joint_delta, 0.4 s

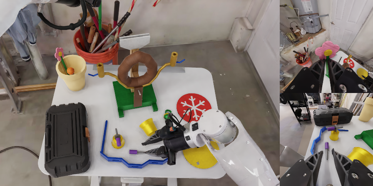R joints -80 -47 65 -101 6 16 68, 340 -61 41, 0 77 -64, 100 -1 -1, 25. L joints -15 -46 -8 -84 -101 55 3, 590 72 445, 60 -53 -59, -66 -75 1, 8. Camera 7 -15 868, 56 -3 -83, -1 -100 3

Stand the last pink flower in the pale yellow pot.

L500533566537594468378494
